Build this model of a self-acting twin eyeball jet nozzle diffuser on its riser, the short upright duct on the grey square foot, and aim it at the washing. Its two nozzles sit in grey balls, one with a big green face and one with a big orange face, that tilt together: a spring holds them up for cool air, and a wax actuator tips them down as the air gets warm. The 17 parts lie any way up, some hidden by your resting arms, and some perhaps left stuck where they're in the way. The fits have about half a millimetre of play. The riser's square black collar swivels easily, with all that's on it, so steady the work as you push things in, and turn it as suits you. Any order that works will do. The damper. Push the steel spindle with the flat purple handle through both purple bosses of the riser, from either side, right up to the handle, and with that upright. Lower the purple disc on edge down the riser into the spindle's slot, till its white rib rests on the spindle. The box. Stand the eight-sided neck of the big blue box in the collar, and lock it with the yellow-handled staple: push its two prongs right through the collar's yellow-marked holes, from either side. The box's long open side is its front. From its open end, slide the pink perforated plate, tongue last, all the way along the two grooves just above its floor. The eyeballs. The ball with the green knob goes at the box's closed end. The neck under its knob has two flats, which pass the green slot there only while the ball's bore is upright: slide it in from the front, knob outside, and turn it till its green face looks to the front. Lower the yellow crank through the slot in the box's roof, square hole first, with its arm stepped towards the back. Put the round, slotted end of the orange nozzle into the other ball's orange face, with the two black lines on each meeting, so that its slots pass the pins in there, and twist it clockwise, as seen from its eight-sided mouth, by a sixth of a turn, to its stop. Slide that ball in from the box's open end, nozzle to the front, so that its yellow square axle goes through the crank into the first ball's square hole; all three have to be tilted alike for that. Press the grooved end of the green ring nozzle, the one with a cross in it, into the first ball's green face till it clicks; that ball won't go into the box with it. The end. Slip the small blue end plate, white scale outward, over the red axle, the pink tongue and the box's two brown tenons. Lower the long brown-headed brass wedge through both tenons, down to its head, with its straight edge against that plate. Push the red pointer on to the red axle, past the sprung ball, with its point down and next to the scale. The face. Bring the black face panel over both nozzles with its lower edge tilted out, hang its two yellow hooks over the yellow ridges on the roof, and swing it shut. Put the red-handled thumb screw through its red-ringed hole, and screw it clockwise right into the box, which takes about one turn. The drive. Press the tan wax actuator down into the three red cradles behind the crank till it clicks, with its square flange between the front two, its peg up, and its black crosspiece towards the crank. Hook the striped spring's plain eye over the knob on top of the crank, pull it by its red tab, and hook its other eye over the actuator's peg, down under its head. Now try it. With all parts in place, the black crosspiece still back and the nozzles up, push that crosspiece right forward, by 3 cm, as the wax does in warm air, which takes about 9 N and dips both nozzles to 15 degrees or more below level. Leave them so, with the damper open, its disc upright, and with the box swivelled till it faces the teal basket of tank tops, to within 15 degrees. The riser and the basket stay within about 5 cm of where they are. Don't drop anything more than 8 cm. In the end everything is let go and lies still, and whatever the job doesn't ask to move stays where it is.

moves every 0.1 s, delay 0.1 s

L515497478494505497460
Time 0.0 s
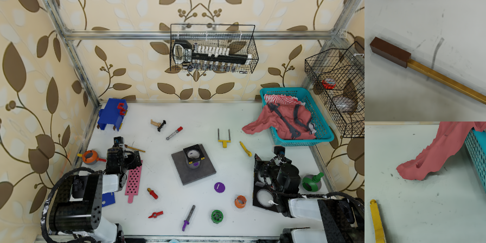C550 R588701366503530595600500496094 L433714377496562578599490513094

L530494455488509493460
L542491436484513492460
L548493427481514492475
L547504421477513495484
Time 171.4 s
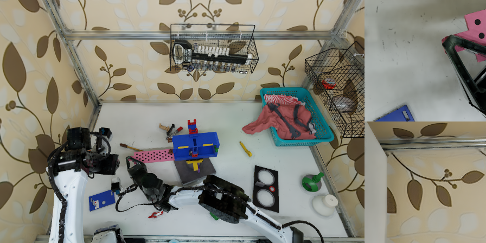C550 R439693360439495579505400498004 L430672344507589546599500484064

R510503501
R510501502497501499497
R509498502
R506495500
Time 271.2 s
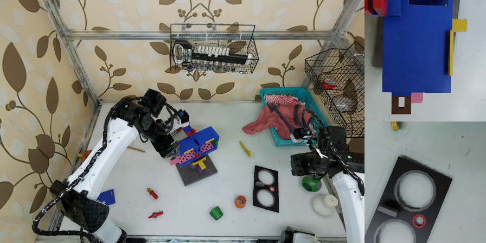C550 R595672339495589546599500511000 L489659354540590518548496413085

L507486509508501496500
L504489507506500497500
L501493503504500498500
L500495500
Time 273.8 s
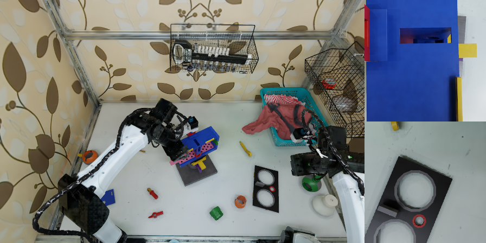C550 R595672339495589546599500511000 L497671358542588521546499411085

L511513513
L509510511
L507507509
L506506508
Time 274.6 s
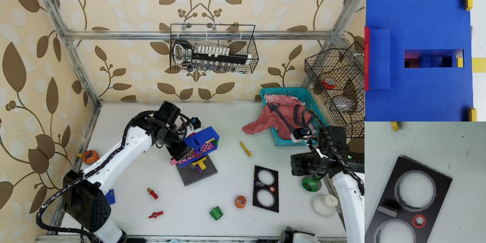C550 R595672339495589546599500511000 L500674360544587523546500411085

L503505504
L502502503
hold
hold
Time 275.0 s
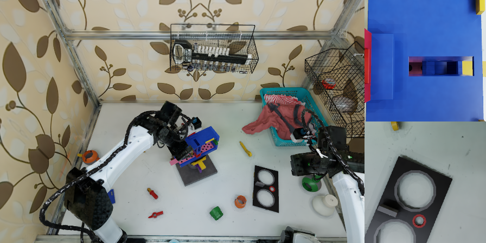C550 R595672339495589546599500511000 L500675361543587523547500412085

L500500500500500500495
L500500500500500500495
L500499500500500500494
L500499500500500500494
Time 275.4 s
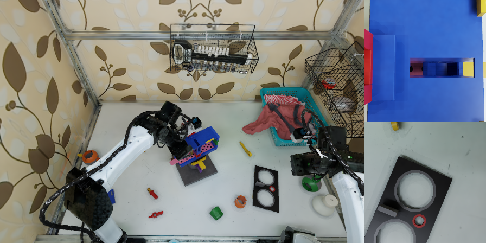C550 R595672339495589546599500511000 L500675361543587523547500412080

L500499500500500500494
L500500500500500500494
L500499500500500500494
L500500500500500500494
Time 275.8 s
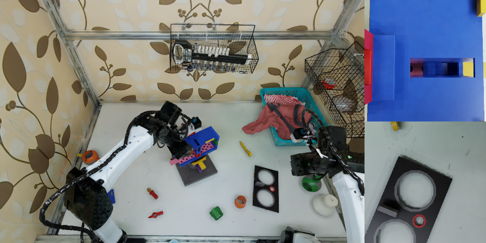C550 R595672339495589546599500511000 L500675361543587523547500412072

L500500500500500500494
L500500500500500500494
L500500500500500500494
L500500500500500500494
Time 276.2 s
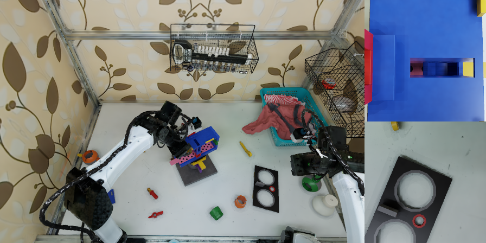C550 R595672339495589546599500511000 L500675361543587523547500412064

L500500499500501500494
L500500499500501500495
L500500499500501500495
L500500499500501500507
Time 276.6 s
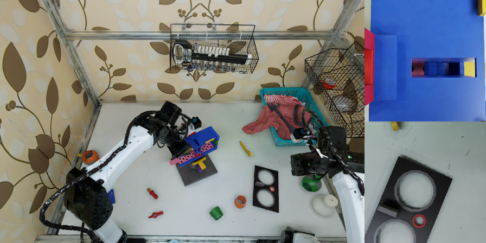C550 R595672339495589546599500511000 L500675362543587523547500412062

hold
hold
hold
L498500502500507500500
L496501505500513501500
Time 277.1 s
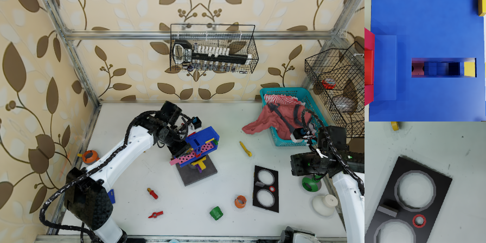C550 R595672339495589546599500511000 L500675362543587523547500412062

L497501506499519501500
L497501507499523500500
L497502506500522500500
L498502505500521500500
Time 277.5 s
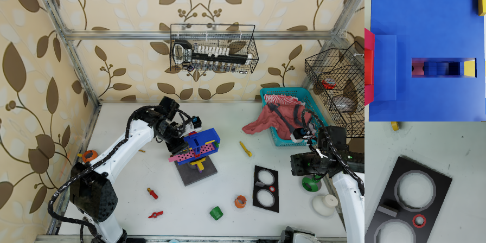C550 R595672339495589546599500511000 L500675363546587515532500405062

L499502504501516500500
L499501503500513500500
L499501501500508500500
L499501501500505499500
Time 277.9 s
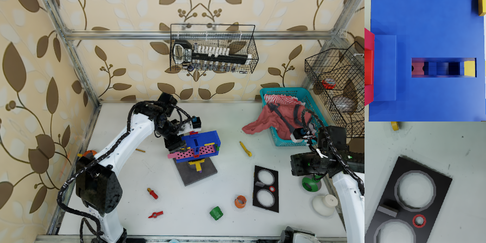C550 R595672339495589546599500511000 L499675365548587509518500402062

L500501500500503499500
hold
hold
L500501500499501500516
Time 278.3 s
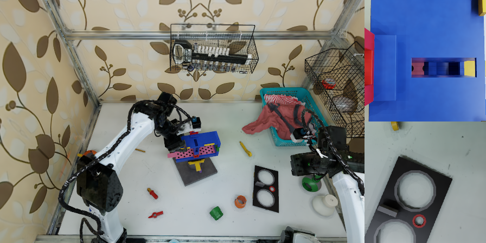C550 R595672339495589546599500511000 L499675365548587508516500401062

L500501499499499501516
L500500499499498501510
L500497499
L499497499
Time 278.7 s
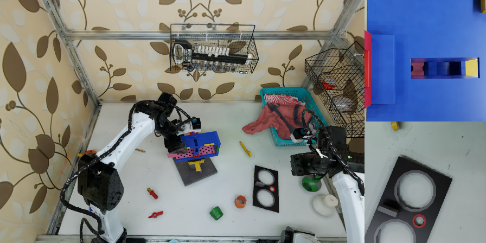C550 R595672339495589546599500511000 L499676365548588507515500401077

L499497499
L499497499
L499497499
L499497500
L499497500
L499497501
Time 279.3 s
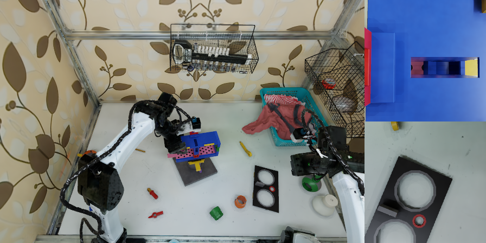C550 R595672339495589546599500511000 L499676365548588507516499401077

L499498500
L499498500
L499498500
L500498500
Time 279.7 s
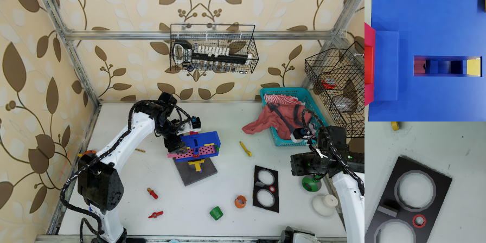C550 R595672339495589546599500511000 L499676365547588507517499401077

L500498500
L500498500
L500498499
L500498499
L500498500
L500498499
hold
R501477497499503499538 L494487499
R503454494499505498538 L488477498501501499500
R512464479499518494524 L472474494501494500500
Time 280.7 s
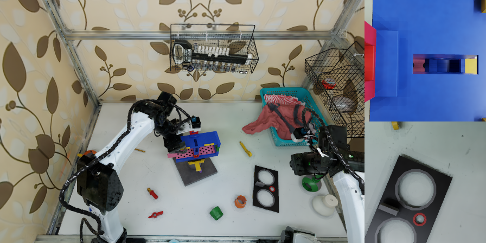C550 R596669339496589546599500510025 L498674365547588508517500401077

R518492462497529491500 L457478488500486500500
R521527447495538489500 L441491481498475501500
R527536446499543487500 L432504477496466503500
R531533459506546486500 L430514479495461503500
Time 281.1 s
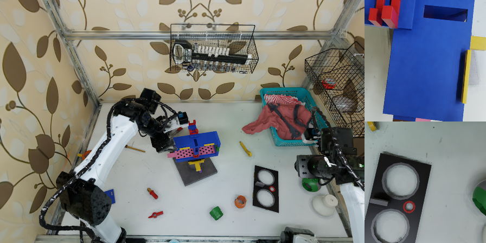C550 R598665330512588546599492489037 L485665360546587518531503405077

R533527472512548485500 L430516486496458502500
R532521487517548484500 L431516489497456501500
R531518498521549484500 L430515490498456501500
R531514506529546484500 L430515488498456500500
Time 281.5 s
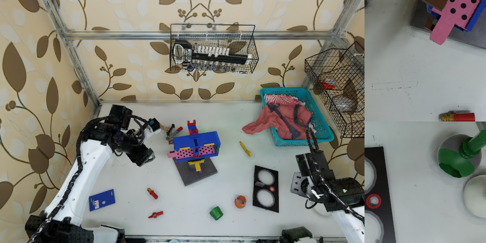C550 R603677320543581541584481449037 L459668351532588534571501430077

R530510511536542483500 L430514488499456500500
R533509516536532484500 L436515488499460500500
R536507521534525486500 L442514489499464500500
R532502521528517489500 L457513494499473500500
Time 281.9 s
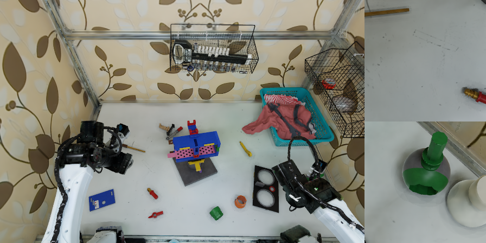C550 R609685322563566540563486424037 L441669345516588545593502462077

R524496519522511491500 L468512498498481499500
R513490515515505492500 L483510502498490499500
R508490510509502493500 L490509504498494500500
R506492504505502493500 L496509504498497500500
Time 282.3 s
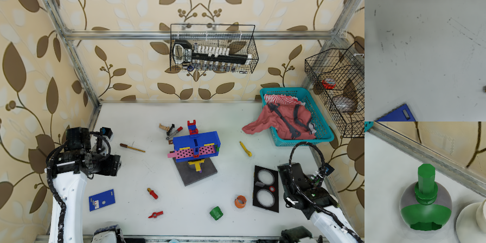C550 R614687327570556545554500416037 L431670343508588547598502481077

R506494500502502494500 L496509504
R507495498501502494500 L496509504
R507496497500502494500 L497509504
R506497497500502495500 L497508504
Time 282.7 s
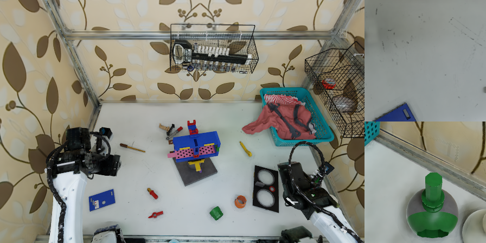C550 R615686329571553546554501416037 L431670343507588547598501482077

R504498497500502496500 L498506504
R502498498 L498503503
hold
hold
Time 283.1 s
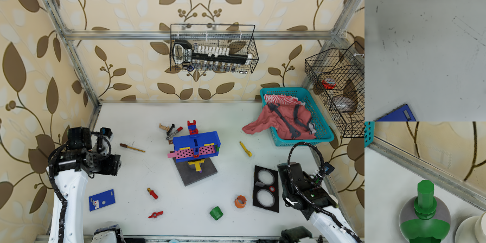C550 R616685328574550545552499415037 L431672344507589546598501483077

hold
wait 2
R505505504
R511509508
R515512512
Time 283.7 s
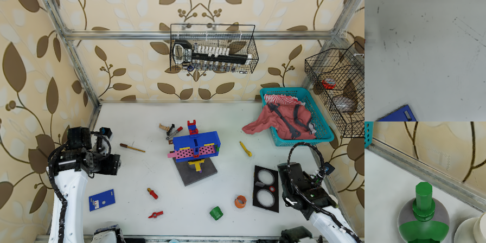C550 R618686328575549543551498414037 L430672344507589546599501483077

R513512518501496502500
R510510523502493502500
R509509526503492502500
R508507527503491502500
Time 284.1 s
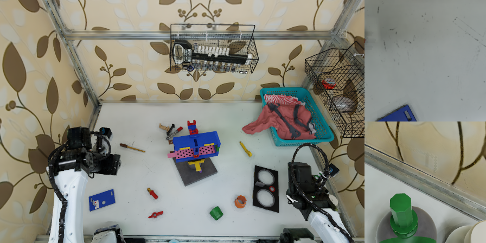C550 R624691328578550539547497412037 L430672344507589546599501483077

R508507527503491502500
R507506526503492501500
R506504525504492501500
R506502523504493501500
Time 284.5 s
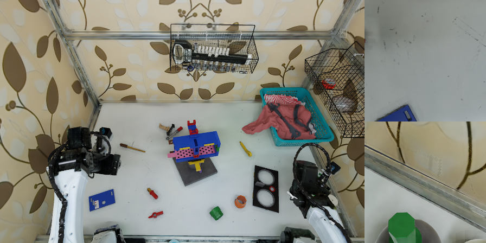C550 R629695332577551540548496412037 L430672344507589546599501483077

R506502521505493501500
R505500520505493501500
R503501519504493501500
R501500517504494501500
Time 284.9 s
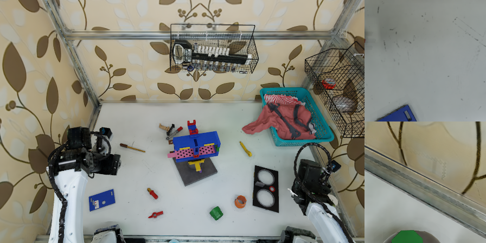C550 R632697335576551540549497413037 L430672344507589546599501483077

R500499515504494501500
R498498512503495501500
R498498511503495501500
R497498510502495501500
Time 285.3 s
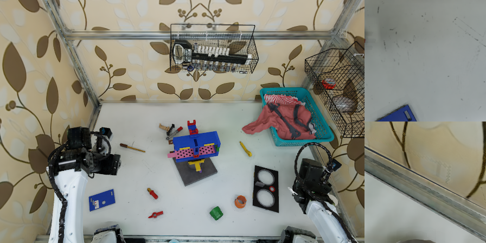C550 R633697336576550542550497413037 L430672344507589546599501483077

R497498510502495501500
R497498508502496500500
R498498506502497500500
R499499503
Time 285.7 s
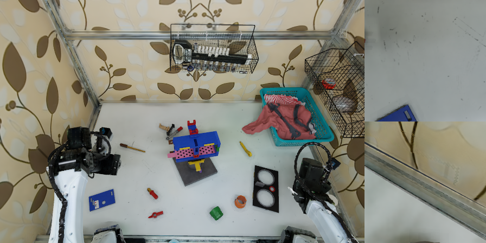C550 R632697338574550545553499415037 L430672344507589546599501483077

hold
hold
hold
hold
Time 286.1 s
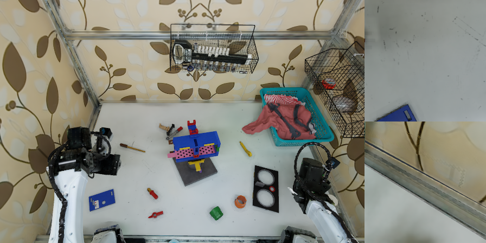C550 R632697339573550547554500416037 L430672344507589546599501483077

R501500499500501500463
R501500499500501500463
R501500499500501500484
R500500500500501500484
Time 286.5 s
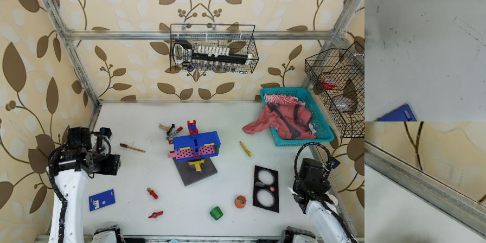C550 R632697339573550546554500416016 L430672344507589546599501483077

R500500500500501500484
hold
R501500499
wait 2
R499492500 L509500502509510499495
R497485501500500501490 L518500504517519499495
R482483498499499503490 L525498506525528500494
R466481497499498505490 L529490512531532501494
R457477485498495517490 L530486517535534503494
